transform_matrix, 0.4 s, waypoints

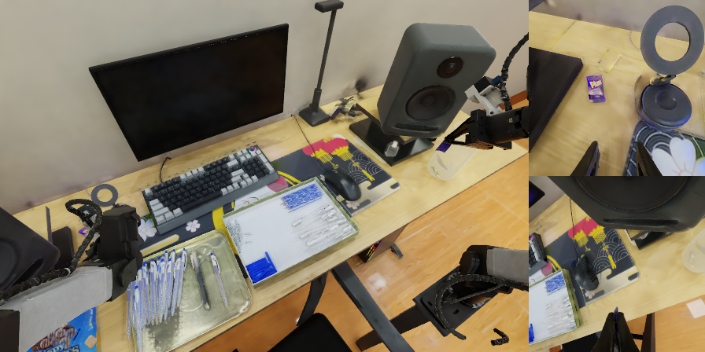R 246 -514 231, 62 3 -79, -37 -87 -33, 5. L 503 268 41, 79 29 -55, 34 -94 -1, 35. Camera 53 77 644, 56 -30 -77, -48 -88 0
right matrix: 0.694 -0.373 0.616 0.246 -0.495 -0.868 0.032 -0.514 0.523 -0.327 -0.787 0.231; gripper: 0.005
left matrix: 0.516 0.338 0.787 0.503 0.179 -0.941 0.287 0.268 0.838 -0.007 -0.546 0.041; gripper: 0.035

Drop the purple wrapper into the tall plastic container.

right matrix: 0.621 -0.515 0.591 0.238 -0.495 -0.842 -0.213 -0.600 0.607 -0.160 -0.778 0.238; gripper: 0.003
left matrix: 0.536 0.381 0.753 0.532 0.212 -0.925 0.317 0.306 0.817 -0.010 -0.576 0.033; gripper: 0.036
